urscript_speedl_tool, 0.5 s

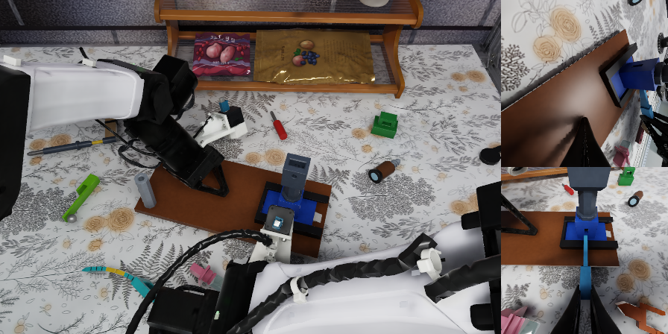R 38 550 225, 20 66 72, 96 0 -27, 14. L -43 566 367, 59 79 -17, 53 -53 -66, 0. Camera 590, 1 81 59, 100 -1 0

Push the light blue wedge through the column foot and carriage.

speedl(in_tool([0.005, 0.000, 0.002, 0.01, -0.02, 0.02]), a=5) # right
rq_move(255) # right
speedl(in_tool([0.000, 0.001, 0.000, 0.00, 0.00, 0.00]), a=5) # left
rq_move(255) # left
